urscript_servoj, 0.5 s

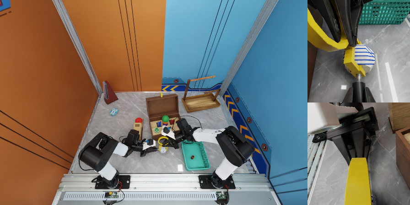R joints 34 98 44 -3 -55 -29, 202 -2 65, -20 85 -49, 94 2 -35, 10. L joints -28 92 17 30 53 39, 185 59 29, 2 -90 -43, -100 -2 0, 15. Camera -127 59 879, 65 1 -76, 0 -100 -1
servoj([0.5935, 1.7028, 0.7632, -0.0506, -0.9599, -0.4980]) # right
rq_move(228) # right
servoj([-0.4828, 1.6060, 0.2956, 0.5231, 0.9193, 0.6813]) # left
rq_move(214) # left

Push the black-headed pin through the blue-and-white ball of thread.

servoj([0.5935, 1.7028, 0.7632, -0.0509, -0.9572, -0.4978]) # right
rq_move(255) # right
servoj([-0.4972, 1.6397, 0.3072, 0.5664, 0.9266, 0.6599]) # left
rq_move(255) # left
